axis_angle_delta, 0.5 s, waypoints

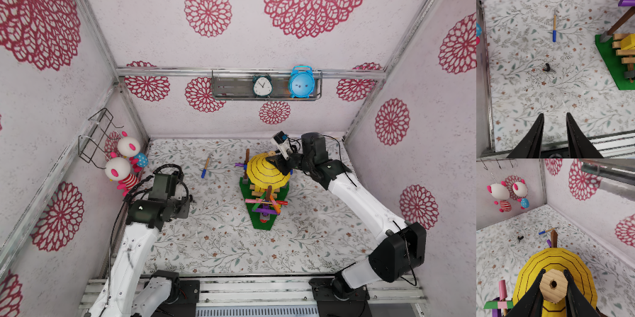R 402 -60 284, 55 68 -49, 78 -62 2, 26. L 246 271 207, 49 -7 -87, -16 -99 -1, 33. Camera -93 83 909, 62 -3 -79, -2 -100 2

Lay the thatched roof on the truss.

right position: -0.1 0.0 -0.2; rotation: -0.37 0.91 0.17 0.7; gripper: 0.0
left position: 0.0 0.0 0.0; gripper: 3.4
